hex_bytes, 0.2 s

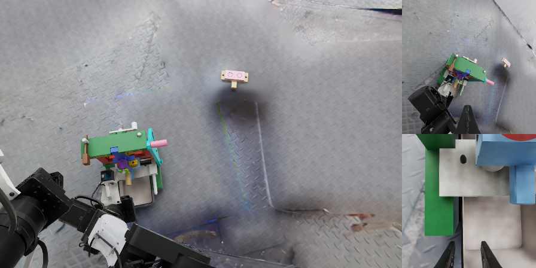R -232 829 106, -5 89 46, 99 -3 17, 33. L -238 448 94, -4 73 68, 79 -39 47, 0. Camera 875, 0 93 36, 100 0 0

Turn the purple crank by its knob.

79581A728801817803A73800800800800800800FFF
